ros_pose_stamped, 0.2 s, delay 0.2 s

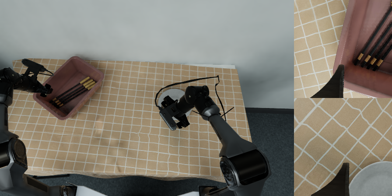R 313 -134 114, -5 31 -95, 80 58 14, 79. L 436 429 162, 36 3 -93, -34 -92 -17, 79. Camera 66 -38 874, 41 0 -91, 0 -100 0
right_pose: {position: {x: 0.3126, y: -0.1340, z: 0.1137}, orientation: {x: -0.442, y: -0.883, z: -0.128, w: 0.094}}
right_gripper: {position: 0.0793}
left_pose: {position: {x: 0.4362, y: 0.4291, z: 0.1621}, orientation: {x: -0.965, y: 0.188, z: -0.174, w: 0.052}}
left_gripper: {position: 0.0790}

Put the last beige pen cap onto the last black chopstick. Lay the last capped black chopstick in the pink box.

right_pose: {position: {x: 0.3125, y: -0.1340, z: 0.1137}, orientation: {x: -0.442, y: -0.883, z: -0.128, w: 0.093}}
right_gripper: {position: 0.0800}
left_pose: {position: {x: 0.4322, y: 0.4349, z: 0.1641}, orientation: {x: -0.972, y: 0.162, z: -0.165, w: 0.046}}
left_gripper: {position: 0.0803}
